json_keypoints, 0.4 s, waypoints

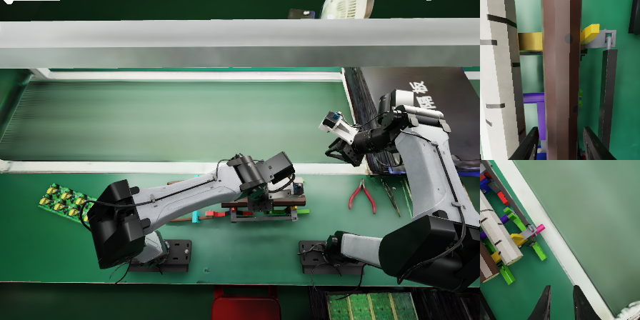R 279 -253 181, 21 44 -88, 84 -54 -7, 24. L 149 -59 108, -1 -25 -97, -100 -3 2, 46. Camera 3 5 773, 38 2 -92, 1 -100 -2
{"right": {"points": [254.5, -305.7, 286.0, 261.0, -241.5, 182.4, 297.8, -265.3, 179.3]}, "left": {"points": [150.7, -28.4, 223.8, 116.2, -59.8, 108.4, 182.1, -58.0, 107.1]}}

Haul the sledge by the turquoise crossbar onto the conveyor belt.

{"right": {"points": [254.8, -305.8, 286.2, 261.2, -241.5, 182.7, 298.1, -265.4, 179.5]}, "left": {"points": [149.4, -18.9, 248.8, 115.4, -51.2, 133.5, 181.4, -48.9, 132.3]}}
